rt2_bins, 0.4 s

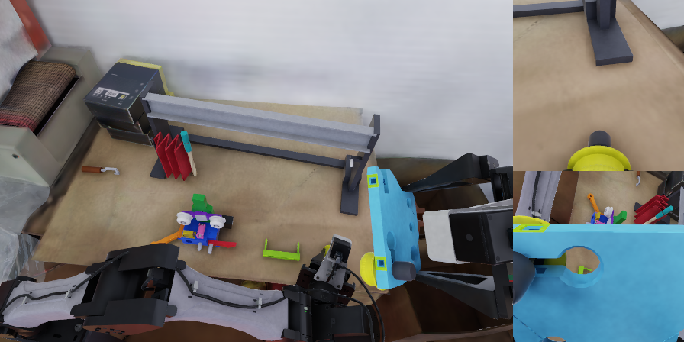R 111 -177 381, 18 72 -67, 88 20 44, 81. L 216 -153 23, 91 -19 -38, -21 -98 -1, 29. Camera -49 -39 673, 57 10 -81, 17 -99 0

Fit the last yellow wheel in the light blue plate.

0 128 128 128 128 128 128 71 125 119 154 118 131 107 209
